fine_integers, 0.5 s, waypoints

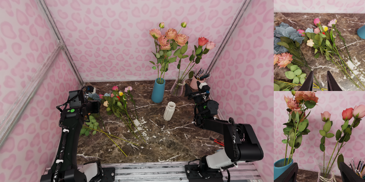R 425 -282 290, 93 19 31, 20 -98 2, 75. L 330 301 240, 68 -21 -71, -15 -98 14, 25. Camera -96 71 876, 63 -1 -77, -3 -100 -1
42488,-28201,29042,-17556,-2030,-24199,7481,32988,30124,24005,27390,-1359,10999,2501

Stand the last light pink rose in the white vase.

36446,-27277,24654,-18874,-4101,-21419,8894,37009,27326,20886,28827,1520,9666,2490
